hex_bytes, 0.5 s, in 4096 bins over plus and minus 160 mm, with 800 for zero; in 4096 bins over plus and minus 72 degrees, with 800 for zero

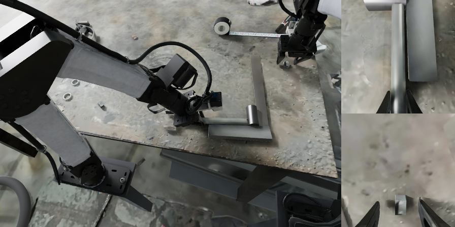R 350 554 529, 3 99 13, 99 -1 -17, 50. L 35 554 311, 58 81 -4, -10 2 -99, 20. Camera 574, -9 85 52, 99 11 0

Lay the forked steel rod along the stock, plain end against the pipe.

8027F67FC8008008007647FC805803800800800FFF
